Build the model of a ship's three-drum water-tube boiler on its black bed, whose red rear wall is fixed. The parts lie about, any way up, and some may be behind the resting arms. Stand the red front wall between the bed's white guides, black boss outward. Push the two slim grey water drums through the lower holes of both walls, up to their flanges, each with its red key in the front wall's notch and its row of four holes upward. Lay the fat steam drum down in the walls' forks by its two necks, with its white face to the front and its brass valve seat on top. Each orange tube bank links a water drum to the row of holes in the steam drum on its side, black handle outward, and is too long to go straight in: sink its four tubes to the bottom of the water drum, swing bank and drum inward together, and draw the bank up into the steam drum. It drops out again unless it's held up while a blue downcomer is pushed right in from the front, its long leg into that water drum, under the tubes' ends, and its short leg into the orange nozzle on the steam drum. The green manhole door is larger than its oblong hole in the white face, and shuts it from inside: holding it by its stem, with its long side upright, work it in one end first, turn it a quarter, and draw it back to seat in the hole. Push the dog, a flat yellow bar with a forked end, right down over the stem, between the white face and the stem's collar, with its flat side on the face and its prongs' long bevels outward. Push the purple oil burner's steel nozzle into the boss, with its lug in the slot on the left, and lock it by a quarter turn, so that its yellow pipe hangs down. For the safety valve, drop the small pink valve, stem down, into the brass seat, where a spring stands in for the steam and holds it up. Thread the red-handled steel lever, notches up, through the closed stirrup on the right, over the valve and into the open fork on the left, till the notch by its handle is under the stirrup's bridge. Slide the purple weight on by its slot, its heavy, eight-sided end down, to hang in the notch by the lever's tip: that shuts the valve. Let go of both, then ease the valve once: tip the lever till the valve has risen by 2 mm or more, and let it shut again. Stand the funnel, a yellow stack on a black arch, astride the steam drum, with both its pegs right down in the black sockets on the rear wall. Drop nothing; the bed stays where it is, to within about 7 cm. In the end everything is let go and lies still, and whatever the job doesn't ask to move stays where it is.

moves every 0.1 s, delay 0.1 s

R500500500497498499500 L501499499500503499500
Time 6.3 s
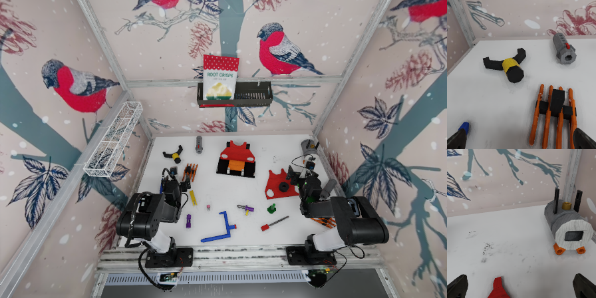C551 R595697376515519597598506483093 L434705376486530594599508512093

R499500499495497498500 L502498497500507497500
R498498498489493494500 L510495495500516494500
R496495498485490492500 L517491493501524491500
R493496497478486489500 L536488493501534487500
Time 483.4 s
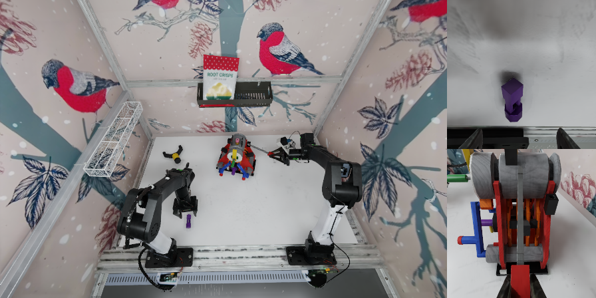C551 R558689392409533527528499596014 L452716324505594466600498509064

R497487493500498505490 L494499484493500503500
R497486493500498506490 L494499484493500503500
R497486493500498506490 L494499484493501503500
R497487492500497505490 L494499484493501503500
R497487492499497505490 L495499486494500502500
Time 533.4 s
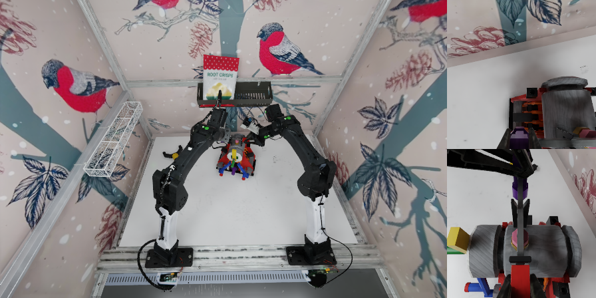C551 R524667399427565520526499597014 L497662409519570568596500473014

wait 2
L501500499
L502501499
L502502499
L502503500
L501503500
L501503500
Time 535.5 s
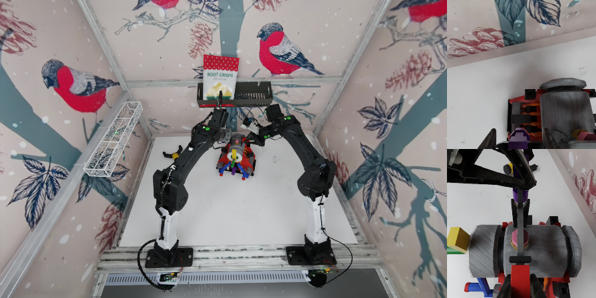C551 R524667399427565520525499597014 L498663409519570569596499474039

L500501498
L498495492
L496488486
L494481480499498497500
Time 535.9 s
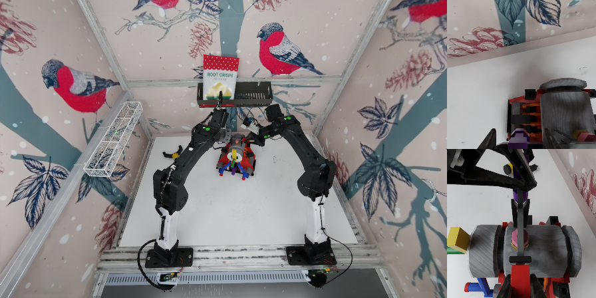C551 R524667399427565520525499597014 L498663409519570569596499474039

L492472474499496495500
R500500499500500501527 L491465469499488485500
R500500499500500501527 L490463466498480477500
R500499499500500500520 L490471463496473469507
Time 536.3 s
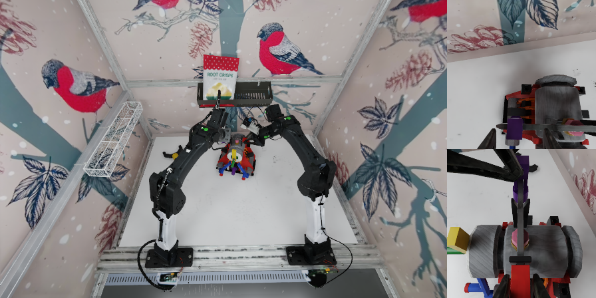C551 R524668399426565519525500597029 L498658404521569570597492479039

R500493500 L491478462495469464507
R500492501 L493488461495467461512
R500492501 L494490463496465459508
R500492501 L495491465497465458511
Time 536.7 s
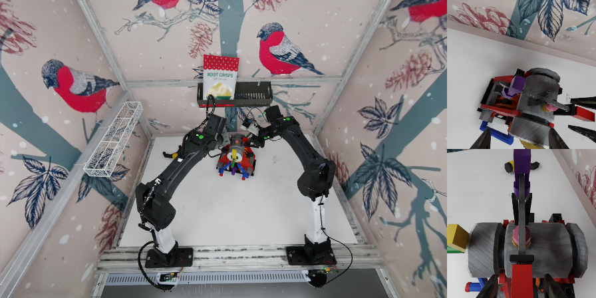C551 R524669399427565519525501597039 L496654392522567571592462508051

R500492501 L495490468498465458507
R500492501 L494490472499467462500
R500493500 L494490475499469465500
R500495500 L494490480499473471500
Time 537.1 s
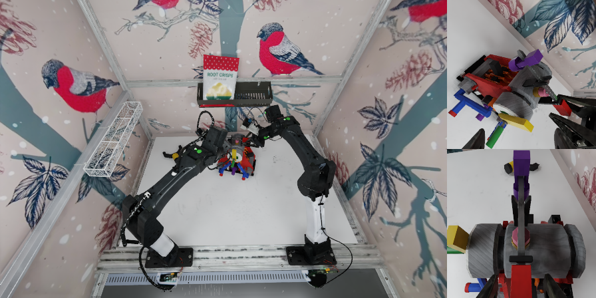C551 R524669399426565519525500597039 L496655382522564574569436534059

R500495500 L492491483499477475500
R500495500 L492492487500482481500
R500495500 L491493489500486486500
R500495500 L492493493500491492500
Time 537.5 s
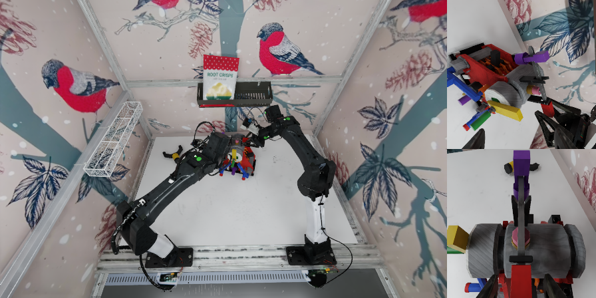C551 R524669399426565519525500597039 L496654376520559578539422549059

R500495500 L493494495500495496500
R500495500 L493495496500497498500
R500495500 L493495496
R500495500 L494495496
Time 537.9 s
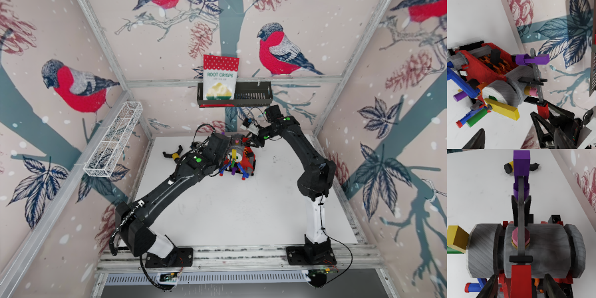C551 R524669399426565519525500597039 L495653376519559579532421551059

R500495500 L494495496
R500495500 L494495496
R500495500 L494495496
R501495500 L494495496
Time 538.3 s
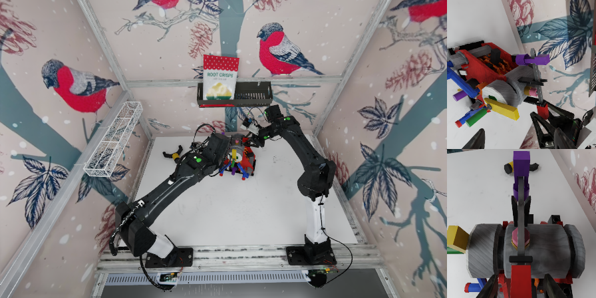C551 R524668399426565519525500597039 L495653376519559579532420552059

R500497499 L494496496
L495498496
L497501497
L498504498
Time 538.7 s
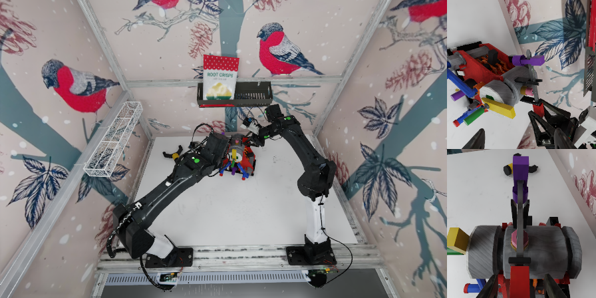C551 R524667399426564520525499597039 L494651375520557580531419550059

L498505498
L498505498
L498505498
L498505498
L498505498
L499504498
L499504499
L500503499
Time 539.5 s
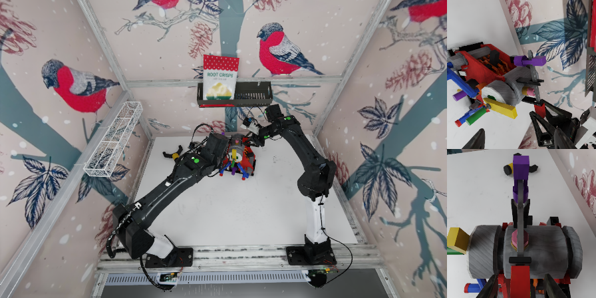C551 R524667399426565520525499597039 L494652375519558579531420551059

L500502500
hold
hold
R501500500500500500466
R501499500500500500466
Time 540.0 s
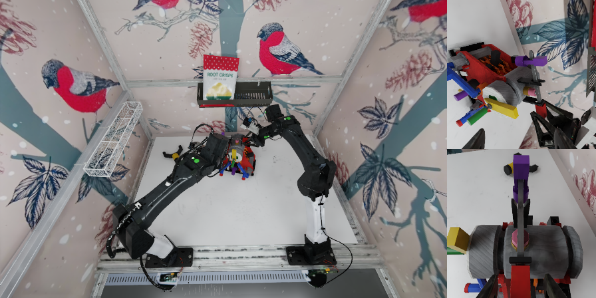C551 R524668399426565520525499597031 L494652374519558579531420551059

R501499500500500500483
R500499500500500500492
R500499500500500500492
R500499500500500500492
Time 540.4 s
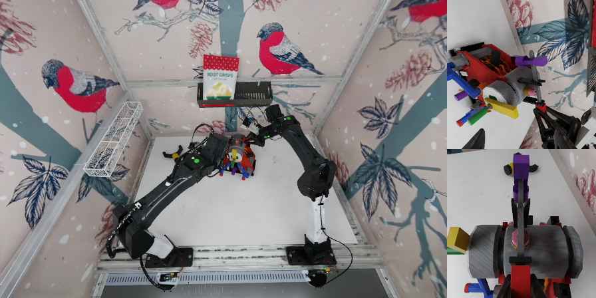C551 R524668399426565520525499597014 L494652374519558579532420551059

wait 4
R500499500501500502490
R500499500501500504490
R500500500502500506490
R500500500502500508490
R499500501502500509490
R498499501502500510490
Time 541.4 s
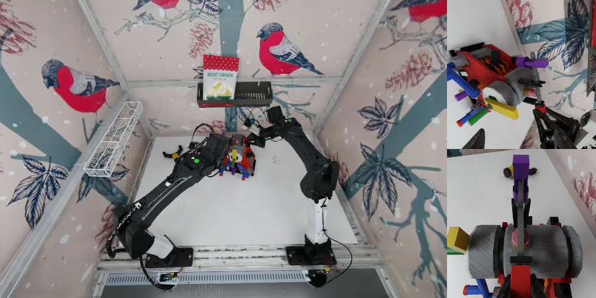C551 R525668399424562521526498597014 L494652374519558579532420551059

R497498502502499510490
R497498502502499511490
R496498502502499511490
R497497502503499511490
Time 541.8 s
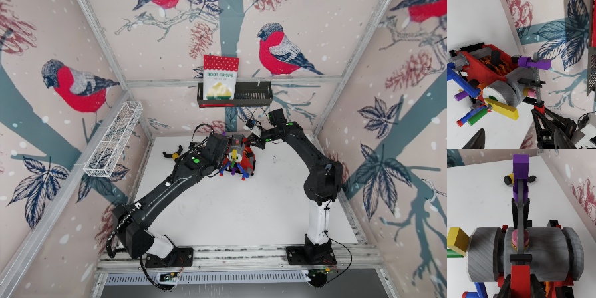C551 R525669398420555522526499596014 L494652374519558579532420551059

R497496502503499510490
R497496502503499509490
R497495502503499507490
R497495502503499505490
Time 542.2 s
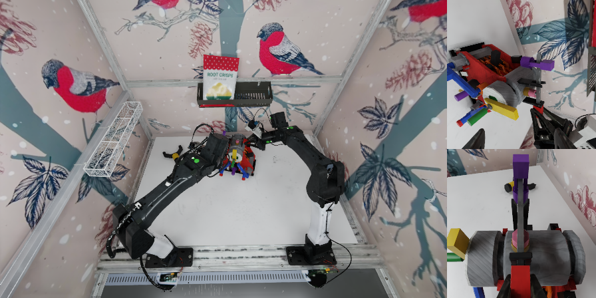C551 R525669399417550523527500596014 L494652374519558579532420551059

R498495501502499504490
R498495501502499503490
R499496501502499503490
R499497501502499503490
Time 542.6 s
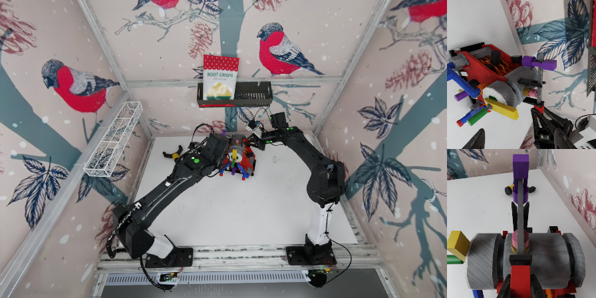C551 R524669399415548523526499596014 L494652374519558579532420551059

R499497501502499502490
R499497501
R499497501
R499497501
R499497501
R499497501
R499497501
R499497501
R499497501
R499497501
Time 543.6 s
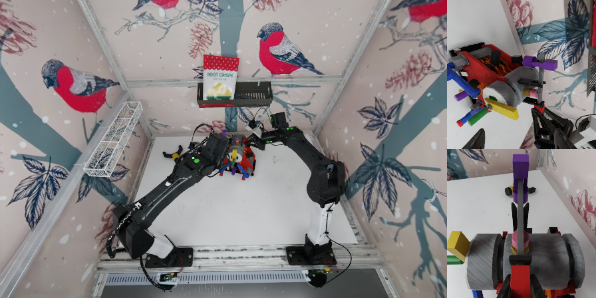C551 R524669399415547523526499597014 L494652374519558579532420551059

R499497501
R499497500
R499497500
R499497501
R499497500
R499498500
R499497500
R499497500
R499497500
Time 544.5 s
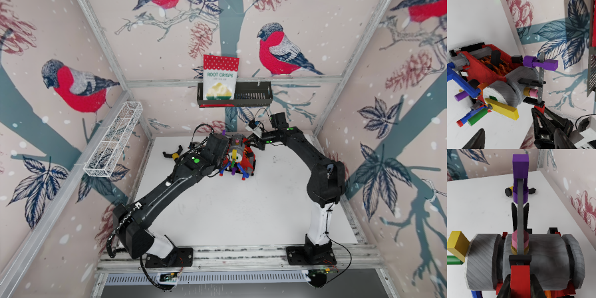C551 R524669399415547523526499597014 L494652374519558579532420551060

R500497500500500499490
R500497500500500497490
R500497500499500495490
R500497501499500493490
R500497502499500492490
R500497503499500492490
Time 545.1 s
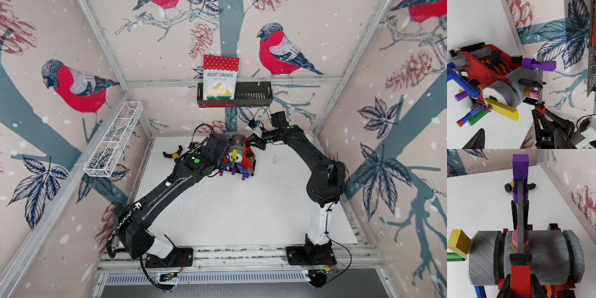C551 R525669398417551523527500596014 L494652374519558579532420551060

R500498503499500492490
R501498503499500492490
R501498503499500492490
R500499503500500493490
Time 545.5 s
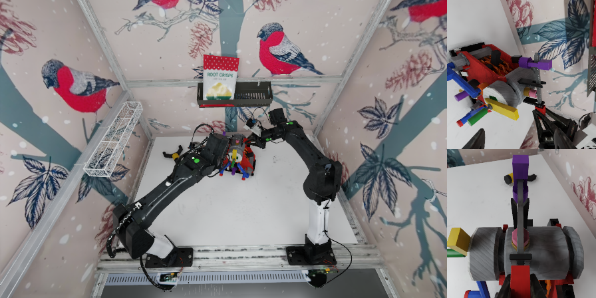C551 R525668398421557522527501596014 L494652374519558579532420551060

R500499503500500495490
R500499503
R500499503
R499499503
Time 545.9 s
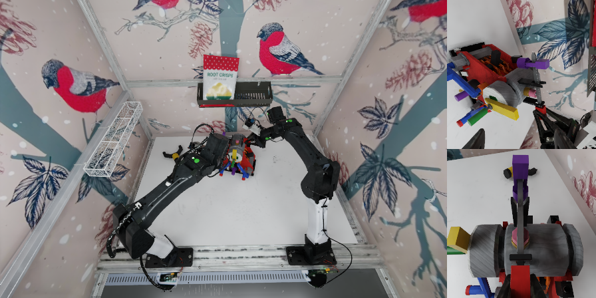C551 R525668398424561521527500596014 L494652374519558579532420551060

R499499503
R499499503
R499499503
R499499503
R500500503
R500500503
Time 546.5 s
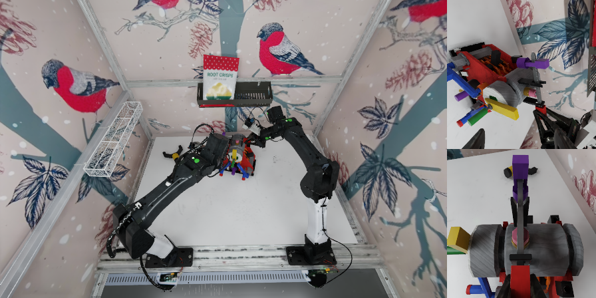C551 R525668398424562520527501596014 L494652374519558579532420551060

R500500503
R499500502
R499500502
R499500502
R500500503
R500500503
R500500503
R499500502
R499500503
R499500502
R500500503
R500500503
R500500502
R499500502
R499500502
R500505502500500500490 L495498499
R500510501499500499490 L491496497
R500513500498500498490 L477503502497503505500
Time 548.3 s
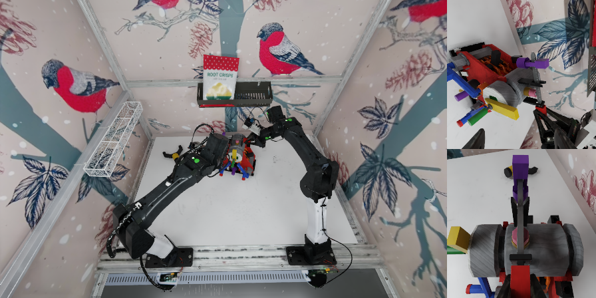C551 R525668398425562520526501596014 L494652374519559579532420551060

R500515500497500497490 L462509507494505509500
R500515500497500497526 L446519516490509515506
R501515500497501498526 L442526519486513519506
R508510499497501498520 L443535522485516520507
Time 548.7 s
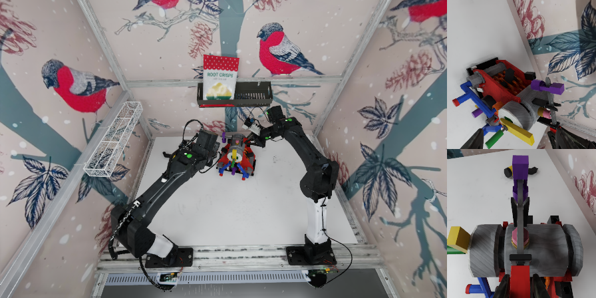C551 R525668399424562520526500597028 L481657380513566574540428557063

R514506496496501497500 L447541525483518520500
R518502494495500497500 L450542527485519518506
R520497492496500498500 L451537529487519517505
R517488490498500499500 L452535531488519517507
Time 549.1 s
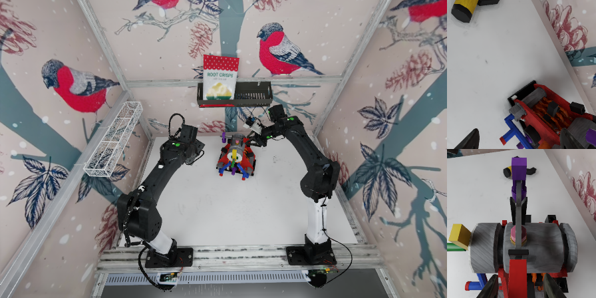C551 R527665399425562522526498596039 L460673389505581559558450564071

R512484486500498500500 L452533533489518517505
R509460479506497502500 L451535535489518517506
R510438474512495504500 L449538534488517518500
R514421466517495505500 L449539533486517519500
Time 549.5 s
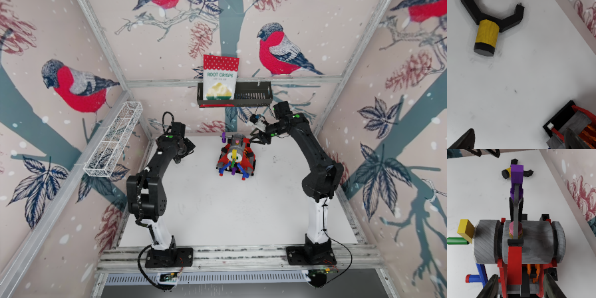C551 R531661398425562523526496597039 L445686399498588548572468562078

R516414461520494506500 L450539532485517521500
R518420455520493505500 L457537528488514519500
R517428453519492505500 L462536523491511515500
R518438451520491504507 L473532516495507510500
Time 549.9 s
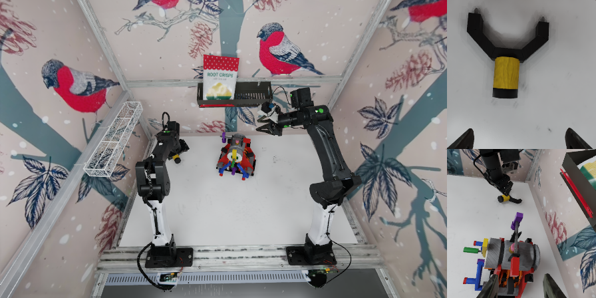C551 R535629388420548535522469593039 L430703411487593535585492552079

R519443449522490503507 L480527516498504506500
R521471472521486502515 L487517515501502504500
R522496497521483502512 L490510516503501502500
R518538526510485502509 L492501514504500502500
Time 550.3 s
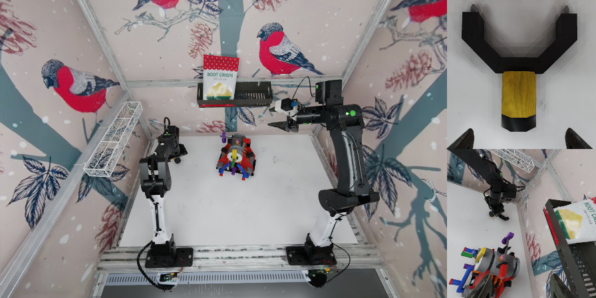C551 R541610376415536539516447583050 L425714413484594529588500548079

R512568545500487502500 L492495512505500502500
R507584552494489502500 L493493510504499501500
R507583550494491503500 L493494509504499501500
R508583542493493504500 L493494507503499501500
